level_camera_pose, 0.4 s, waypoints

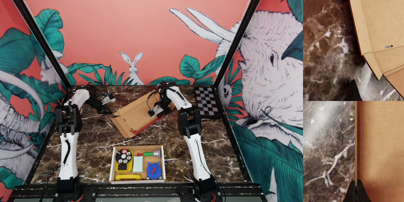R 52 830 559, -28 94 -17, -62 -5 78, 3. L -275 855 603, 61 79 -2, 41 -35 -84, 0. Camera 870, 0 77 64, 100 0 0
R513708390472594483438495578003 L431714401561579498541465416000

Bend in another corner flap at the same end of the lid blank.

R513708390472595484438495578000 L439710398559580498542467415000
